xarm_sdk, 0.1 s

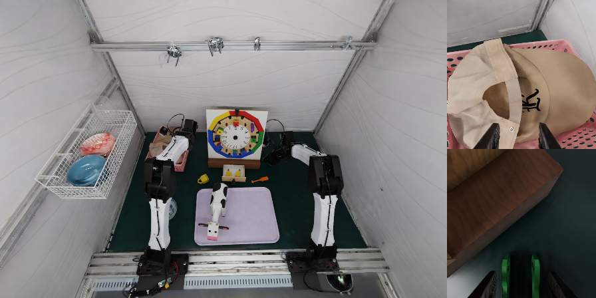R 521 -210 29, 40 41 -82, 72 -69 1, 51. L 543 331 140, 47 65 -60, 88 -42 23, 35. Camera -121 64 881, 64 -1 -77, -2 -100 0
right.set_servo_cartesian([520.7, -209.7, 29.5, 179.6, -35.0, 46.4])
right.set_gripper_position(477)
left.set_servo_cartesian([542.8, 331.1, 140.1, 159.2, -50.0, 80.6])
left.set_gripper_position(328)

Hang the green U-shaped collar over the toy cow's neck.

right.set_servo_cartesian([524.2, -205.6, 24.0, 179.7, -35.1, 46.3])
right.set_gripper_position(481)
left.set_servo_cartesian([542.5, 331.1, 140.1, 159.3, -50.0, 80.5])
left.set_gripper_position(338)
